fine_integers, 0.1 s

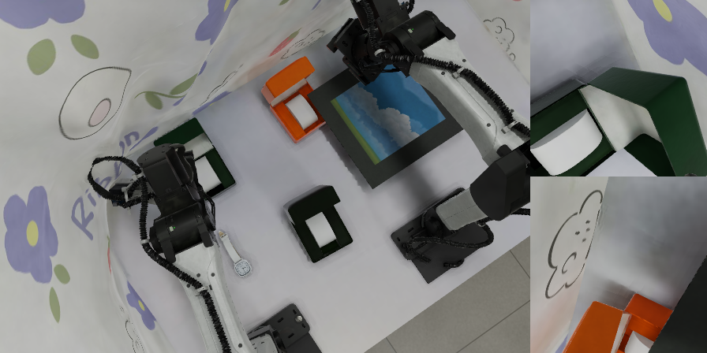R 403 -231 148, 37 10 -93, -88 -28 -38, 63. L 390 172 167, 51 -2 -86, 77 -42 47, 62. Camera 210 83 977, 9 -6 -99, -56 -83 0
40263,-23100,14754,-22718,16670,-3461,6277,39019,17239,16660,23380,14749,6265,6238

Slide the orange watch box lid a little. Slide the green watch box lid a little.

40124,-17844,17222,-21025,18779,-4105,6361,41597,15066,16736,21107,18736,4414,6356
